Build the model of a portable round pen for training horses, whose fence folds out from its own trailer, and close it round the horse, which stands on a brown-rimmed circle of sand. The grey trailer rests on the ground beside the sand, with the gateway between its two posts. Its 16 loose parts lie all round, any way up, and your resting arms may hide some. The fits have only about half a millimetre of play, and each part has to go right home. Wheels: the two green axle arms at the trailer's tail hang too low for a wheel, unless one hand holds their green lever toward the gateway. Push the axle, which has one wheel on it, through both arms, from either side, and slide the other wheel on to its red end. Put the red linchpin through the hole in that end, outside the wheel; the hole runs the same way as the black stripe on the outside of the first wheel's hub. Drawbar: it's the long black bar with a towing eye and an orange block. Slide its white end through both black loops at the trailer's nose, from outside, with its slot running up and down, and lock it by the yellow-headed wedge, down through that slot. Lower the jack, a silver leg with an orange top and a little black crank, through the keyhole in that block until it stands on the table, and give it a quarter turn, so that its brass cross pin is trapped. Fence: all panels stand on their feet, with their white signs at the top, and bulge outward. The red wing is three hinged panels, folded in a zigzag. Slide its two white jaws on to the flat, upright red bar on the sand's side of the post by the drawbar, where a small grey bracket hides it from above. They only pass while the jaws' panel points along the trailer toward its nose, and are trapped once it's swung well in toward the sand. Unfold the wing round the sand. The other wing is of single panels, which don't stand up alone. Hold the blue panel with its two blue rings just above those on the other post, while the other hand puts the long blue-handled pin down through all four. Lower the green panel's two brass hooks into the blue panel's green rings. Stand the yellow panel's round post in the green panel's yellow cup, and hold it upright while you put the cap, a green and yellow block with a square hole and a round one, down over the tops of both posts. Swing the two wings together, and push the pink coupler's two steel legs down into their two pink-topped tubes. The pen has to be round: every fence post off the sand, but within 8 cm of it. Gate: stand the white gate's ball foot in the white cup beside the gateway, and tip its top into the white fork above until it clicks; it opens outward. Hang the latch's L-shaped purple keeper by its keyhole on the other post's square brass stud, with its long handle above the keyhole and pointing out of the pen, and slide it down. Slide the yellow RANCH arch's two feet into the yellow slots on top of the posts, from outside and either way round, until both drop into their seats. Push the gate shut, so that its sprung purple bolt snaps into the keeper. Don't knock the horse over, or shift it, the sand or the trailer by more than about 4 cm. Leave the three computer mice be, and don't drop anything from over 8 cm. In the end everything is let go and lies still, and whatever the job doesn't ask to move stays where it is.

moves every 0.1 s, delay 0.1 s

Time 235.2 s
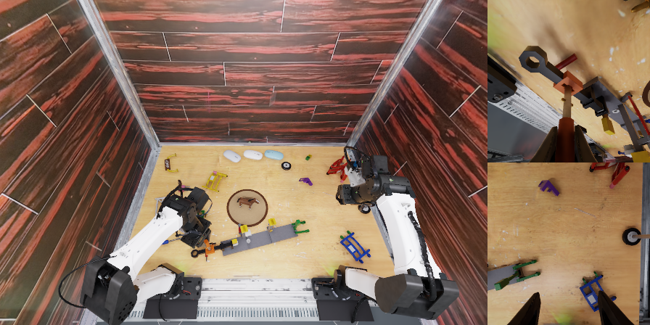C551 R596671346499593538600501500059 L466699312524596486550500586015

L500506501
L499508501
L499509500
L499508500
L499508500
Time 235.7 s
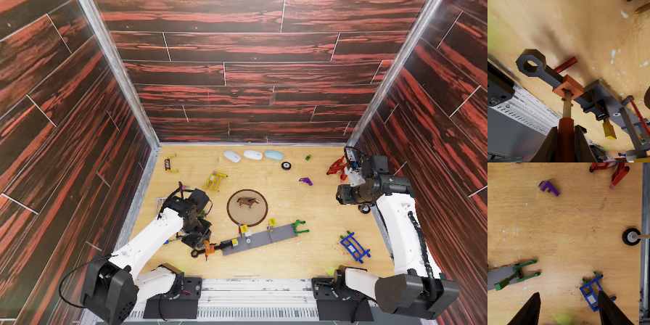C551 R596671346499593538600501500059 L466701312524596486550500587015

L499509500
L499509500
L499508501
L499507501
L499507501
